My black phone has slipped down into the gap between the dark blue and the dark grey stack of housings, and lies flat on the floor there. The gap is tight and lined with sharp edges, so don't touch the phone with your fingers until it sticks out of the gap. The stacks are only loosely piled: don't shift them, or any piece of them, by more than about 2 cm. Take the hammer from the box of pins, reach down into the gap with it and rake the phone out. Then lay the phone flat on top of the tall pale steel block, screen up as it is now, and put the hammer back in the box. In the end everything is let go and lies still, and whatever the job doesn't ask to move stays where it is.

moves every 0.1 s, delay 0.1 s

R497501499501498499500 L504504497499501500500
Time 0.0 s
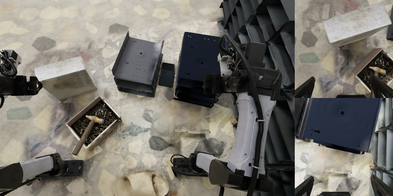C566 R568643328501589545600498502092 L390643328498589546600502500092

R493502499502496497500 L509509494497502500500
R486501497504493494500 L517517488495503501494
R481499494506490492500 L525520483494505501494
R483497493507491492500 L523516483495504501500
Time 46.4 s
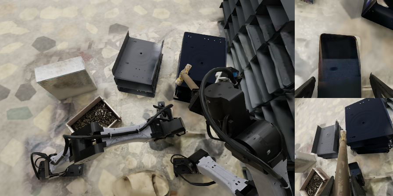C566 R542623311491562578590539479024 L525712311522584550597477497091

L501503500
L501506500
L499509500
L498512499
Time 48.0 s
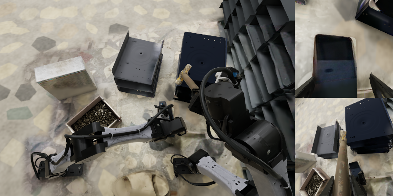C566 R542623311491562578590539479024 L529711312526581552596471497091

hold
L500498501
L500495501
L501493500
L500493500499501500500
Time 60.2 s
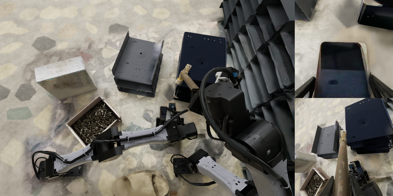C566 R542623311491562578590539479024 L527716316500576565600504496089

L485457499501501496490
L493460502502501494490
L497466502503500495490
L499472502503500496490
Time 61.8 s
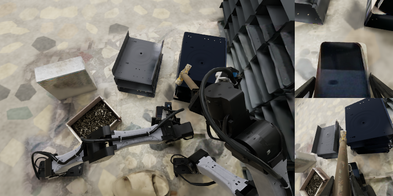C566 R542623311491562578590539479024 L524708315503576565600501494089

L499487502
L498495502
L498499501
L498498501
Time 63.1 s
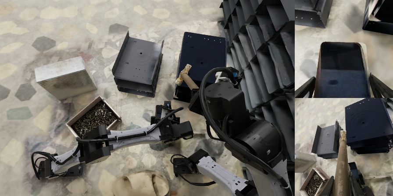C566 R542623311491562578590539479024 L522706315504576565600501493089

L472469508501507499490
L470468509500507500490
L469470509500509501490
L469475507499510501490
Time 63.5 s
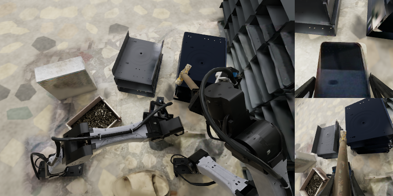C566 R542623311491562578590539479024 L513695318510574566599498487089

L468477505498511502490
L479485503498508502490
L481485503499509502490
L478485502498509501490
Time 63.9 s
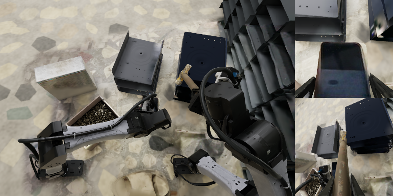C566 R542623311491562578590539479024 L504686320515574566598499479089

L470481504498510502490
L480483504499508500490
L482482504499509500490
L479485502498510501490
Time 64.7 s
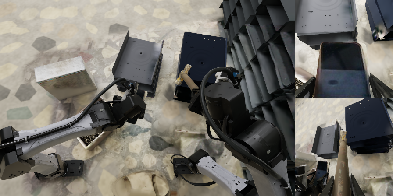C566 R542623311491562578590539479024 L486671323524573564594499466089

R490507500498498504490 L471486502496511502490
R490507499498498504490 L482488501497509501490
R483512498497496506490 L484488501498511500490
R476516497496495509490 L480491503497513501490
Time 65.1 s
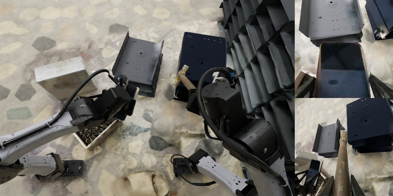C566 R539625311488563577589541480024 L477664325528573562591499459089

R470520496495494512490 L471489506496513502490
R478516496495495509490 L483491503497512501490
R478517495495495510490 L486492503497514500490
R474518495495494512490 L483493505497515500490
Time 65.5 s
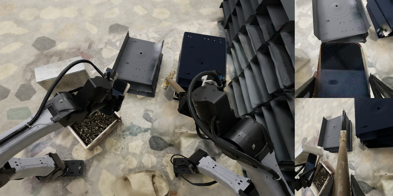C566 R531630311478564574586548484024 L467659328531574559588500453089

R468521494494493514490 L475490509497516500490
R476517493494494510490 L486492505498514499490
R475517493493494510490 L488492506498516499490
R472517493494493512490 L486492509498517498490
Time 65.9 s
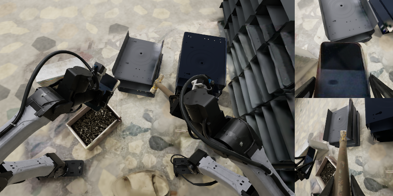C566 R523636311467564570582556487024 L456657332534576555584502446089

R467520493494492514490 L478488515498518497490
R476517491494493510490 L490484511500516496490
R475517490493493510490 L494482512502518494490
R472516492494492512490 L491484516502520494490
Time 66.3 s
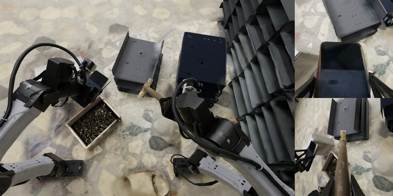C566 R515642311457563565576564489024 L445656336537578550579502439089

R466518491493491514490 L481487522501520495490
R476515490493492510490 L493490518501518495490
R475516488493492510490 L495492519501519495490
R471516490494491512490 L491492520501519494490
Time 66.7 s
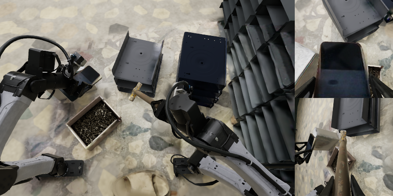C566 R507648311447560560570571490024 L436655340542579545572501431089

R466518489493490514490 L482490527502520494490
R476515488493491510490 L492491521502517494490
R474515487492490510490 L493491522503518493490
R469516489492490512490 L488490523503519493490
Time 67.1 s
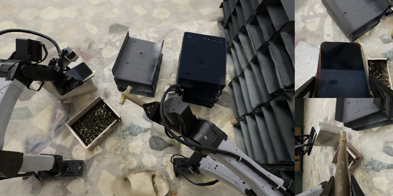C566 R500653310438555555562578492024 L427655346546580538564500424089

R464519489492489514490 L479491530504519493490
R474518487492490509490 L489493525504516493490
R474520485491489508490 L490493525505517493490
R470518487492489511490 L486491525504517492490
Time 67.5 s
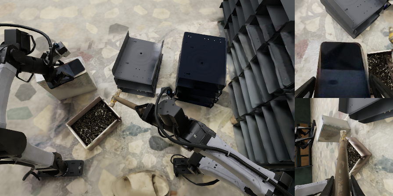C566 R490659310428548549552585493024 L417654352550581530554498416089

R464519487492488513490 L477492532505517492490
R475517485491489509490 L485496527506514492490
R475522484491489508490 L487501527508513492490
R470523484492488510490 L485502527509512492490
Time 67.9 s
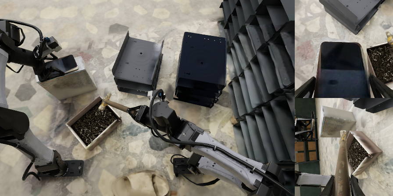C566 R483665310421543544545589492024 L408654358553581525545498411089

R469522485492488510490 L483503527509510492490
R471530482491488508490 L490515522505509492490
R473531482492489507490 L501521514500509491490
R477526483493490506490 L508520510499508491490
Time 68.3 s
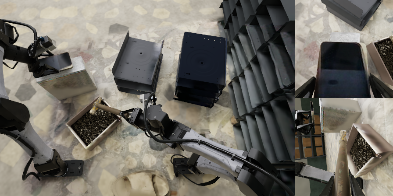C566 R473673309414535537535594493024 L402658363555580524538502408089

R481523483493491505490 L509516509500505491490
R484519485494492504490 L509511508500503491490
R486515486495492504490 L509511506499502490490
R488513486495493503490 L509509506499501490490
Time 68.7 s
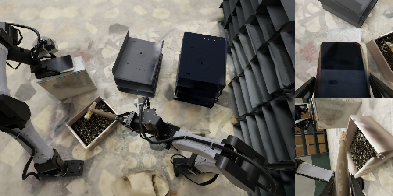C566 R468680307411532533531595491024 L402661363555580522535502406089

R490511487496493503490 L509509506499501490490
R491508487497493502490 L509507506499501490490
R492507488497493502490 L509506505499501490490
R492507488497493503490 L509507506500501490490
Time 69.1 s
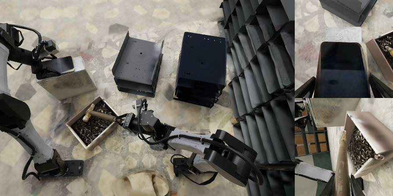C566 R466683307410531532530595490024 L402663363556580521534501406089

R492507487497493503490 L509508506500501490490
R492507487497493502490 L509507505499501490490
R494505487497493501490 L509504504499500491490
R496502488498494501490 L508504504499500492490
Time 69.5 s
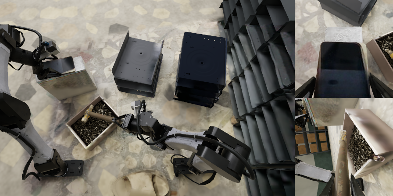C566 R465685306410530530528595489024 L402664364557580521534501406089

R496499489498494502490 L508504504499500492490
R496499489498494502490 L507504504499500492490
R497499489498494502490 L507504504499500492490
R497500489498494501490 L507504504499500493490
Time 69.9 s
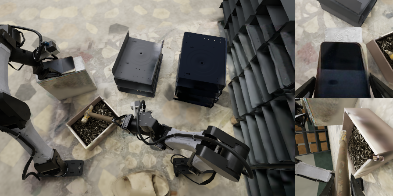C566 R465685306410530530528595489024 L402664364557579521534500406089

R497500489498494501490 L507504504499500493490
R497499489498494501490 L507504504499500493490
R497499489498494501490 L507504504499500493490
R497499489498494501490 L507504504499500493490
R497499489499494502490 L506503503499500493490
R496499489499494502490 L505503503499500494490
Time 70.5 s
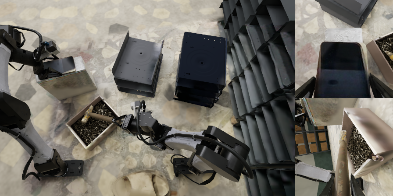C566 R465685306409530530528595489024 L403664364559578521534500406089

R497499490499495501490 L504503503499500495490
R497500492499496501490 L503503503499500496490
R498499493499496501490 L503504503499500496490
R498500493499496501490 L503504503499500496490
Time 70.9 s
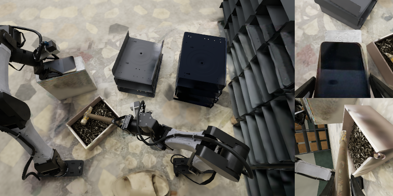C566 R464685305409530528528595489024 L403664364560577521534500406089

R498500493499496501490 L503504503499500496490
R498500493499496501490 L502503503499500496490
R498500494499497501490 L502503502499500497490
R498500494499497501490 L502503502
R498500494499497501490 L501503502
R499500495499497500490 L501503502
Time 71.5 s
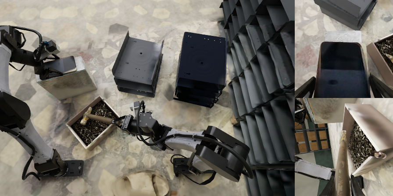C566 R464685305409529528527596489024 L404664364561577521534499406089

R499501495499497500490 L501503502
R499500495 L501503502
R499500496 L501503502
R499500496 L501503502
R499500496
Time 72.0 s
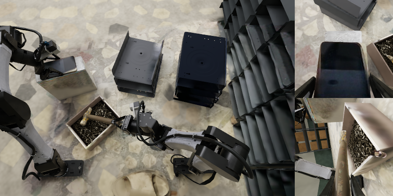C566 R464685305408530527528596489024 L404665364561576520534498406089

R499500496
R499500496
R499500497
R499500497
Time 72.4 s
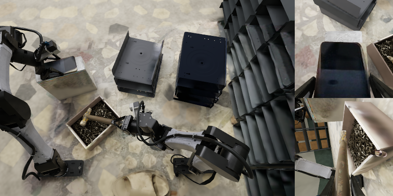C566 R464685304408529526527596489024 L404665364562576520534498406089

hold
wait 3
R500503501
R500506502500501499490 L500501500
R500510503500502498490
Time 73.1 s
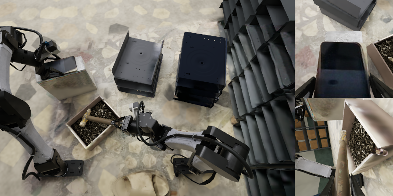C566 R464686304408530525528595489024 L404665365562576521534498406089

R500511504500502498490 L500502499
R500510505501503498490 L500502498
R501510505501503499490 L500503498
R501509504 L500503498
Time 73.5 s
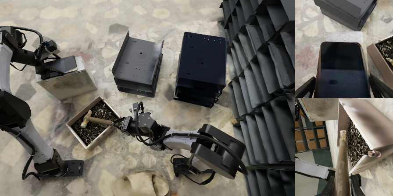C566 R464689304408532525529595488024 L404665365562575521534499406089

R501508504 L499503498
R502508503 L499503498
R501507503 L499502498
R501505504 L499502498
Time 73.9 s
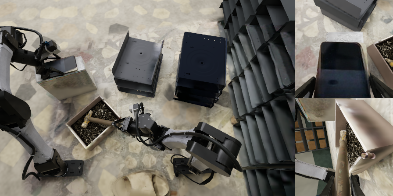C566 R464691304408531525529595488024 L404665365563575521533499406089

R501504504 L499503498
R502504503 L499502498
R502503503 L499502498
R502503503 L499503498
R502503503 L499503498
R502503503 L499503498
R502503503 L499503498
R502503503 L499502498
R502503503 L499502498
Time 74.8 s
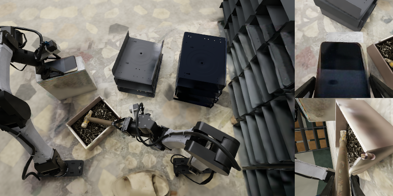C566 R463691304408531526529595488024 L404665365563575521533499406089

R501503502 L499503498
R501503502 L499502498
R501503501 L499502498
R501503501 L499502498
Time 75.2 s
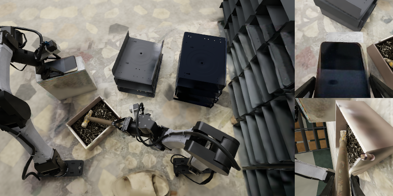C566 R463691304409531526529595489024 L404665365563575521534499406089

R501503501 L499502498
R501503501 L499502498
R501503501 L499503498
R501503501 L499502498
R501503501 L499502498
R501503501 L499502498
R501502501 L499502498
R501503501 L499502498
R501502501 L499502498
R501503501 L499502498
R501503501 L499502498
R501503501 L500501499
R501503501 L500499500
R501504501500500499540 L500499500499500501514
R501503501500500499540
R502505500500500498540
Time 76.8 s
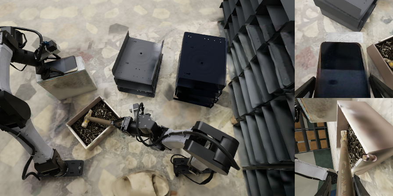C566 R463690304408529527527596490062 L404665365563575521534499406091

R502507500499500497518
R502507500499500497511
R502507500499500497500
R502507500499500497500 L499499502
